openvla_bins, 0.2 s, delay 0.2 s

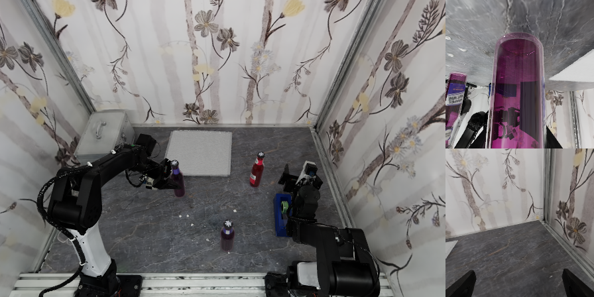R 289 83 865, 20 -70 69, 97 22 -6, 94. L -171 127 894, 76 46 47, 3 -74 67, 49. Camera 883, 1 -63 -77

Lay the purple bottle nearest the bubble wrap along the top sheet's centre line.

128 128 128 128 128 128 255 126 121 119 141 126 137 94
